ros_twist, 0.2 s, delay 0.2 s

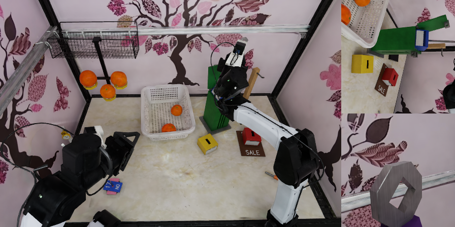R 516 -189 457, 84 -45 29, -45 -89 -8, 24. L 180 189 369, 77 -48 -42, 23 -39 89, 61. Camera -139 77 873, 65 -1 -76, -2 -100 -1

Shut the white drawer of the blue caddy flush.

right_twist: {linear: {x: 0.019, y: 0.008, z: 0.012}, angular: {x: -0.02, y: 0.10, z: -0.01}}
right_gripper: {position: 0.000}
left_twist: {linear: {x: 0.000, y: 0.000, z: 0.000}, angular: {x: 0.00, y: 0.00, z: 0.00}}
left_gripper: {position: 0.060}
